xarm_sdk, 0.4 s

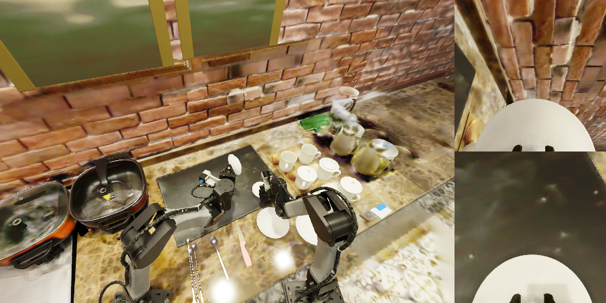R 449 -192 49, 81 22 -54, 27 -96 1, 16. L 430 -16 229, 99 -16 -6, 5 -5 100, 16. Camera -109 25 900, 69 -4 -72, -4 -100 1
right.set_servo_cartesian([448.7, -192.0, 48.7, 178.8, -57.4, 16.5])
right.set_gripper_position(149)
left.set_servo_cartesian([430.1, -16.5, 229.0, 93.5, -2.5, 80.7])
left.set_gripper_position(149)

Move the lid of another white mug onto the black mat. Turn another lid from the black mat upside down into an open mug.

right.set_servo_cartesian([441.8, -192.2, 44.3, 179.5, -56.7, 15.4])
right.set_gripper_position(0)
left.set_servo_cartesian([425.9, -14.6, 251.4, 91.1, -0.7, 81.3])
left.set_gripper_position(0)
